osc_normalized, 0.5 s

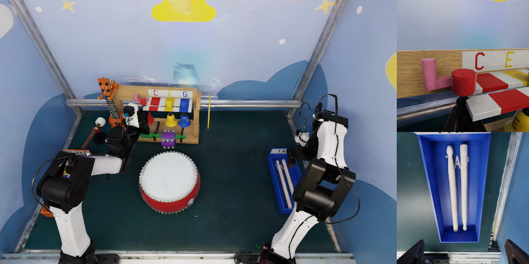R 317 -466 155, -1 0 -100, 0 -100 0, 95. L 521 151 242, 93 -31 18, -31 -95 0, 16. Camera -130 -60 893, 64 -1 -77, 0 -100 1

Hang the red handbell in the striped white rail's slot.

[0.000, 0.000, 0.000, 0.000, 0.000, 0.000, -1.00, 0.009, -0.032, -0.004, 0.000, 0.005, 0.008, 1.00]
